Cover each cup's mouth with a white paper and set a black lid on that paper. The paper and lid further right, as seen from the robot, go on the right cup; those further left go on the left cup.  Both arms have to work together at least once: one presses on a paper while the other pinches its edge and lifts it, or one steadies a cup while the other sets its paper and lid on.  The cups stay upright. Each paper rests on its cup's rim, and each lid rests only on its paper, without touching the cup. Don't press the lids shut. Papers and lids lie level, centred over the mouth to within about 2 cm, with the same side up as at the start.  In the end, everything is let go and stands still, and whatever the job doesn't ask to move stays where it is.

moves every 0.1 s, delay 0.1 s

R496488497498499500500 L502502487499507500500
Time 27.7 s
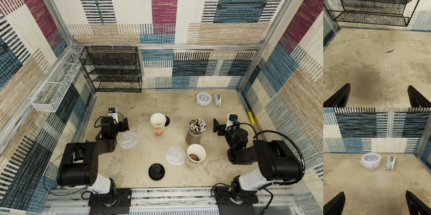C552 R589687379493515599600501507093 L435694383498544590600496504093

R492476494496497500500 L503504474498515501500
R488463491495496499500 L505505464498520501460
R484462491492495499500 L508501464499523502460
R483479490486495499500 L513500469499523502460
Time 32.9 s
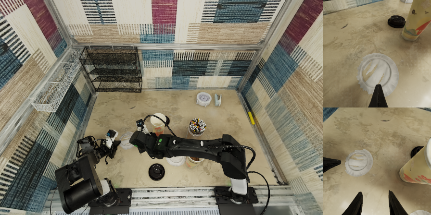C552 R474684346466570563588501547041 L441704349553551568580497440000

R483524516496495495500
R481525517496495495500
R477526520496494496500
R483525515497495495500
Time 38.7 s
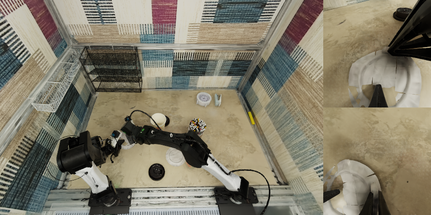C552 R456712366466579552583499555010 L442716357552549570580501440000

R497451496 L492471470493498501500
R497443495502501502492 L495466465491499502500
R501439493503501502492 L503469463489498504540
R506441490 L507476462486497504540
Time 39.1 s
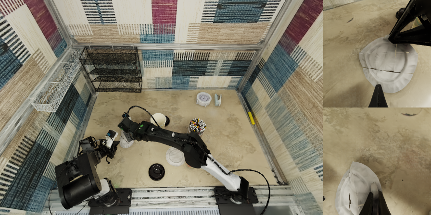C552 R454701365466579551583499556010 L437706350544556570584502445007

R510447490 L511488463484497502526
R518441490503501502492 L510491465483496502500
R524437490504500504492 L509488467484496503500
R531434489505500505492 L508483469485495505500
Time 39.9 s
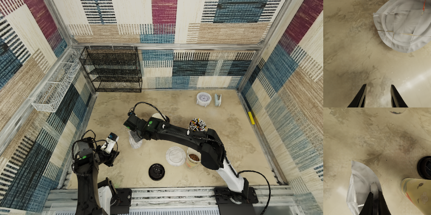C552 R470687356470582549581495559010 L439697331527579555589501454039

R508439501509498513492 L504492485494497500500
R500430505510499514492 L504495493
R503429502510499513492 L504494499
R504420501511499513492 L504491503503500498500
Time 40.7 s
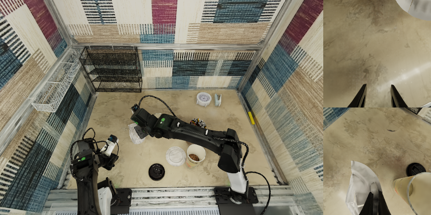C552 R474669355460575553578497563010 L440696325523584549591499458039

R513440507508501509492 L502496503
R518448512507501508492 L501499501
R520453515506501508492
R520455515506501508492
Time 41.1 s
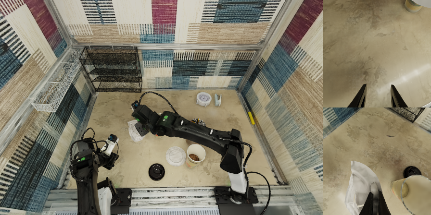C552 R475664356458572555577497564010 L440694326525583550590498457039

R518457512505501508492
R514460507505500508492
R511463505505500508492
R511464504505500508492
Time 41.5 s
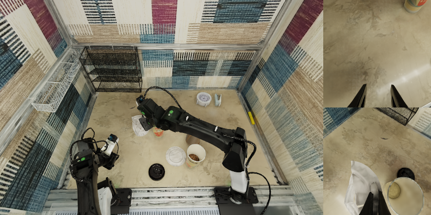C552 R479661361458572556578497563009 L440694326525582551590498457039

R510462505505500508492
R511460507505500509492
R509459505506500509492
R507459502506500509492
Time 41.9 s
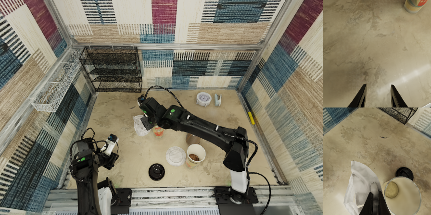C552 R481662363458572555577497564009 L440694326525582551590499457039

R505460500506500509492
R504462500505501509492
R504463500505501509492
R504463499505501509492
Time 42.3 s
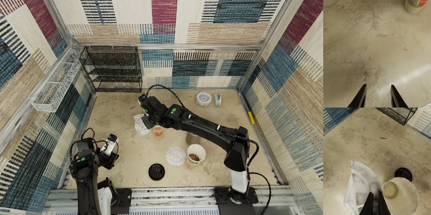C552 R481661363457572555577497564009 L440694326525582551590499457039

R504465500505501508492
R503473500504501506492
R501487501502501503492
R499499502
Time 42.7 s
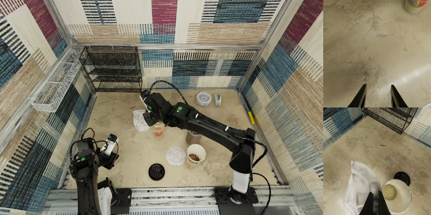C552 R482651363452566558577500564009 L440694326525582551590499457039

R499503502
R499503502
R499503501
R499503501
R499503502
R500503502
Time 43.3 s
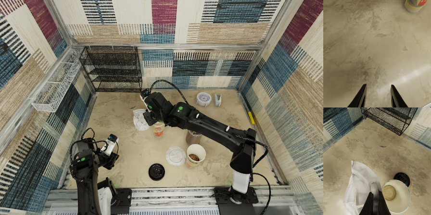C552 R482651363452566558577500564009 L440694326525582551590499457039

R499504501
R499505500
R499505500
R500504500
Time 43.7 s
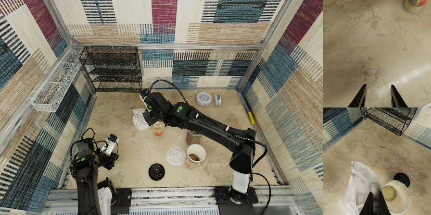C552 R482651363452566559577500563009 L440694326525582551590499457039

hold
hold
hold
R506510502
R511519504
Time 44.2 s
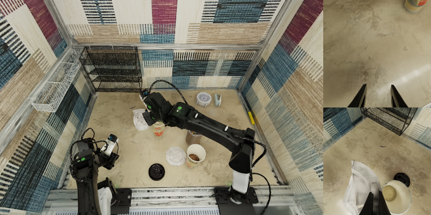C552 R482651363453566558577499563009 L440694326525582551590499457039

R518527508
R522523510
R523507514503498506492
R522497516505497508492
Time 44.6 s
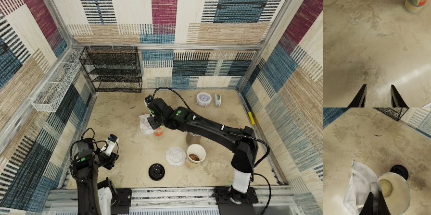C552 R489666366459572557579497561009 L440694326525582551590499457039

R522489519505496508492
R523486520505496507492
R513485512504495506492
R512489509503495505492
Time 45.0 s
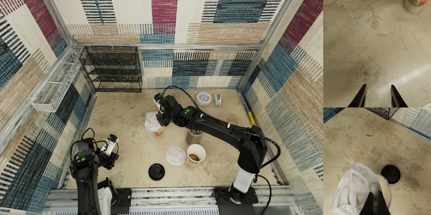C552 R498668374458569558580499560009 L440694326525582551590499457039

R511493507503495504492
R510495504502495503492
R509498504503495503492
R507497502503496503492
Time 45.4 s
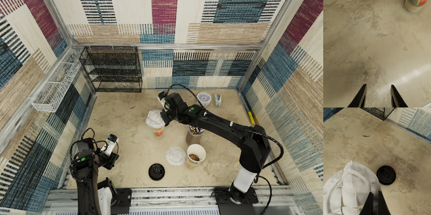C552 R502670377457569558580499560009 L440694326525582551590499457039

R505499500503496503492
R503496499503496503492
R501495499503496504492
R501495498503496504492
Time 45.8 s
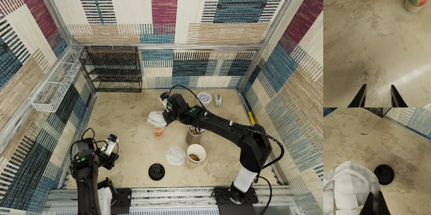C552 R504673379456569558579499561009 L440694326525582551590499457039

R501497498503497504492
R501497498503497503492
R500494497503497503492
R500493496502497503492
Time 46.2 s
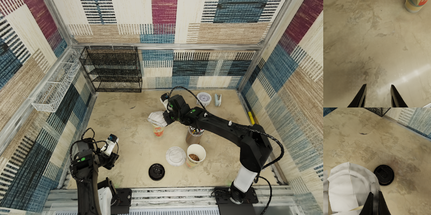C552 R504675379455568558579500561009 L440694326525582551590499457039

R500492496502497502492
R501492496502497502492
R501492496502497502492
R501492496502497502492
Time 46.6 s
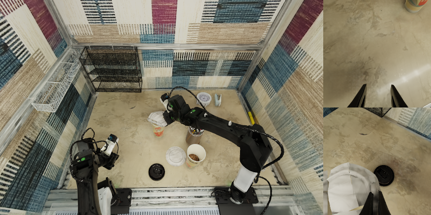C552 R504675379455568558579499562009 L440694326525582551590499457039

R501493496502498502492
R500494498
R499496499
hold
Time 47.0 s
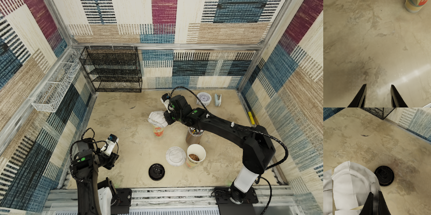C552 R505673378453566558578500563009 L440694326525582551590499457039

hold
hold
hold
R500504500499500500519 L513501502500503500500
R500506500499500500519 L527502503500506500500
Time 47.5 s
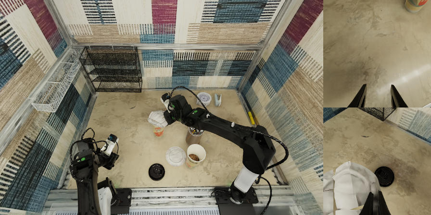C552 R505673378453566559578500563010 L440694326525583551590499457039

R500506500499500500515 L539503505500509500500
R500504500 L540503508500506499500
R500502501 L534502511501502499500
R500502501 L533503513501500499500
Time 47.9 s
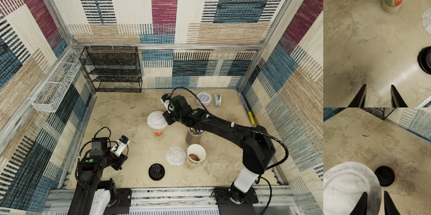C552 R505673378452566558577500563027 L454696326533583545582499442039

R500502501 L535503515501500500500
R500503501 L538502516501501500500
R500503501 L526500516
R501495501 L528498517503499498500
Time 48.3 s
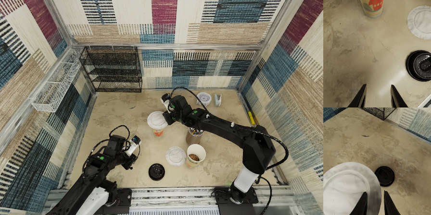C552 R505673378452566558577500563027 L466698326536585539575498434039

R501488501 L533495518504501498500
R502480501 L544495517505505497500
R501480501 L535492516505503497500
R506475503500502500500 L536488521506502496500
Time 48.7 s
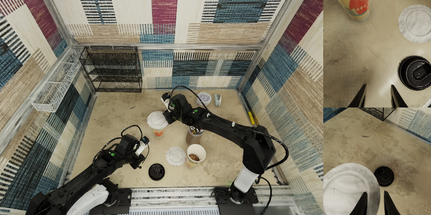C552 R505671379452566558578500563027 L476702327537586534571498430039

R512473504500503499500 L541485523507503495500
R517468506500504499500 L550487524506506495500
R514471504500503500500 L539489520506505496500
R522479506500505500540 L538488523506505495500
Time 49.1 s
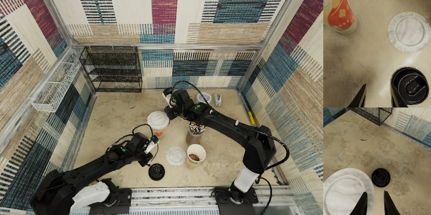C552 R507665381454566560579500561027 L486703330539586532566498425039

R530486509499507499540 L541489527505506496500
R538489514499509499537 L548491529504508496500
R530491511500507500517 L539491524504507496500
R529491510500507500509 L536499521505507496500
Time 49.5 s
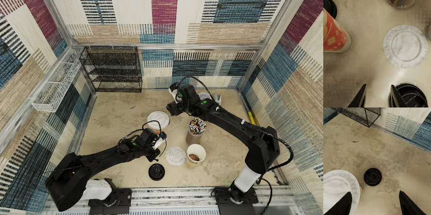C552 R516662386459566563584500555077 L496704336541586531562498422039

R531493511500507500500 L537507520504508496500
R536495513500508500500 L541515522503509497500
R542497516499510499500 L533508518503507496500
R543497516499510499500 L525496513505505495500
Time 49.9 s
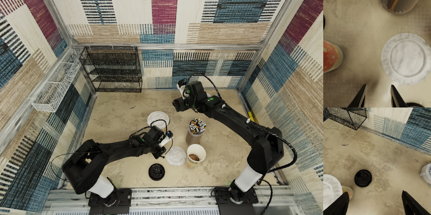C552 R526661392464565567588500547081 L503710341542587528558498418039

R539497514499509499500 L518488508505503495500
R539496514499509500500 L516488506504503496500
R538495514500509500500 L514490505503502496500
R536495513500508500500 L513491505503502497500
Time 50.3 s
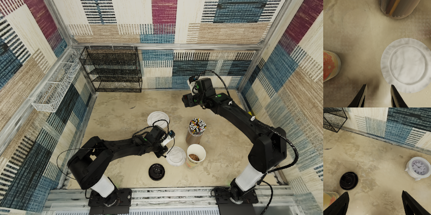C552 R540661399473566570593500536081 L506710343544585528556499417039

R524494508500506500500 L510493503502502497500
R519494507500504500500 L506497502
R516494506500504500500 L502500500
R516493507500504500500
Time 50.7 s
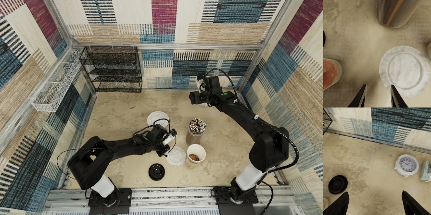C552 R549661402479566572596500528081 L508707344547583530555499416039

R515493507500504500500
R512493507
R509495506500502499500
R508497505
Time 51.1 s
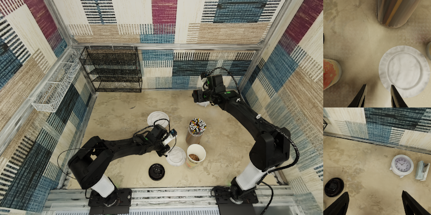C552 R554660404481565573597501524081 L508708344547583529555499416039

R507499505499502499500
R508500505
R507500505
R504501504
